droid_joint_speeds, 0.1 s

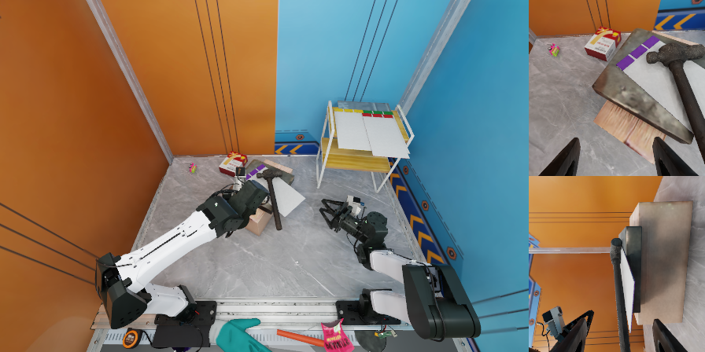R joints 1 74 14 55 -43 88, 315 -181 184, 71 70 -6, -4 -4 -100, 55. L joints -49 80 76 -50 -41 -35, 307 120 268, 79 9 -61, 4 -99 -10, 59. Camera -108 28 879, 63 1 -77, 0 -100 -1

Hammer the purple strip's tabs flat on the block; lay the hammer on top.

[0.00, 0.00, 0.00, 0.00, 0.00, 0.00, 0.41, 0.04, -0.12, -0.07, -0.03, 0.04, 0.04, 0.35]
